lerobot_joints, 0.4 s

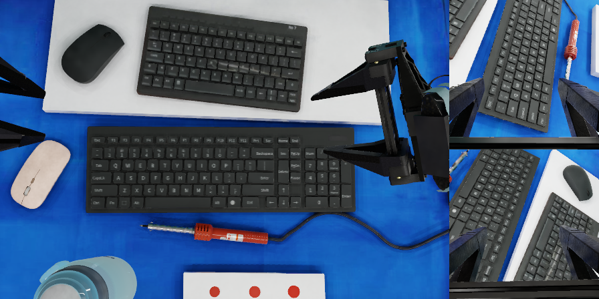R joints 3 -34 52 2 13 -32, -18 -128 234, -4 86 -51, 85 30 44, 62. L joints 0 -59 70 -2 17 -20, -1 222 195, -1 -88 -48, -92 -18 34, 61. Camera -159 17 764, 20 -5 -98, 1 -100 5
{"right_j1.pos": 2.5, "right_j2.pos": -34.2, "right_j3.pos": 51.8, "right_j4.pos": 1.5, "right_j5.pos": 13.5, "right_j6.pos": -31.8, "right_grip.pos": 100, "left_j1.pos": 0.2, "left_j2.pos": -58.8, "left_j3.pos": 70.4, "left_j4.pos": -2.4, "left_j5.pos": 17.3, "left_j6.pos": -19.7, "left_grip.pos": 99}

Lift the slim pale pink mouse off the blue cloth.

{"right_j1.pos": 5.0, "right_j2.pos": -22.6, "right_j3.pos": 38.9, "right_j4.pos": -2.3, "right_j5.pos": 28.3, "right_j6.pos": -39.4, "right_grip.pos": 100, "left_j1.pos": 1.1, "left_j2.pos": -52.4, "left_j3.pos": 65.1, "left_j4.pos": -4.5, "left_j5.pos": 31.7, "left_j6.pos": -28.5, "left_grip.pos": 99}
